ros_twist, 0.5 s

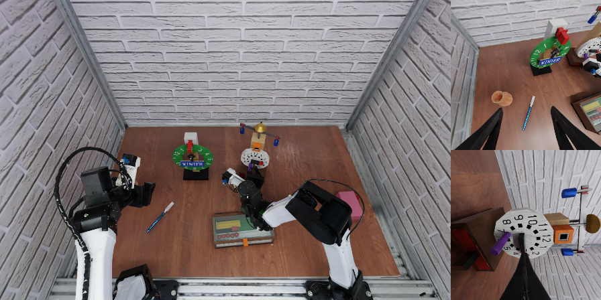R 414 -63 116, 97 -19 -12, 9 -14 99, 0. L 272 319 239, 76 -17 -63, -21 -98 2, 73. Camera -108 50 896, 62 0 -79, 0 -100 0

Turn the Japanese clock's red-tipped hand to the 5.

right_twist: {linear: {x: -0.004, y: -0.006, z: 0.011}, angular: {x: 0.70, y: -0.03, z: -0.09}}
right_gripper: {position: 0.000}
left_twist: {linear: {x: 0.000, y: 0.000, z: 0.000}, angular: {x: 0.00, y: 0.00, z: 0.00}}
left_gripper: {position: 0.072}
